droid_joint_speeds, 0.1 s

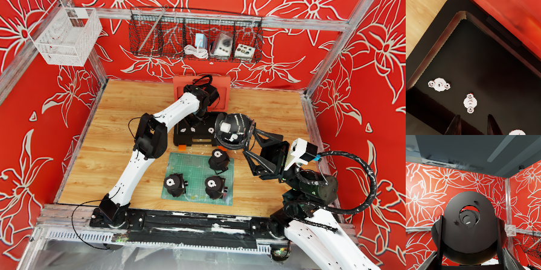R joints 33 28 27 41 -32 22, 116 -123 451, 26 79 55, 95 -33 2, 59. L joints -35 145 135 -75 -16 -76, 443 51 59, 22 17 -96, 66 -75 2, 26. Camera -153 -9 897, 54 1 -84, 6 -100 2

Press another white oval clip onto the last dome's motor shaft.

[0.45, 0.09, 0.09, 0.16, 0.28, -0.21, 0.50, 0.01, -0.04, -0.06, 0.04, 0.03, 0.02, 0.72]
